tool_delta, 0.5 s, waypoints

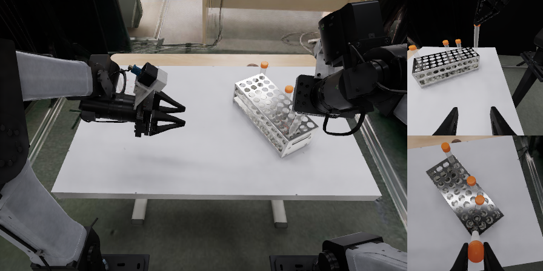R 219 364 351, 7 80 60, 99 2 -15, 20. L -50 409 353, 97 25 4, 4 0 -100, 40. Camera 567, 1 81 59, 100 -1 0

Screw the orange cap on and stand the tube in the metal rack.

R488497531498495499487 L500500500500500500501
